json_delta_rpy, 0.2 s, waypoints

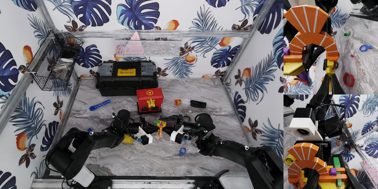R 233 -34 240, 17 98 3, 54 -12 83, 41. L 238 -14 178, 5 -99 -15, -55 10 -83, 6. Camera -122 54 900, 63 1 -78, 1 -100 0

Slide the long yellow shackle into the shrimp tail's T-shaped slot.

{"right": {"position": {"x": -0.1, "y": 0.0, "z": 0.1}, "rotation": {"roll": 0.0, "pitch": 0.0, "yaw": 0.1}, "grip": 0.00}, "left": {"position": {"x": 0.8, "y": -0.8, "z": -3.9}, "rotation": {"roll": 0.4, "pitch": 0.2, "yaw": 1.2}, "grip": 0.00}}
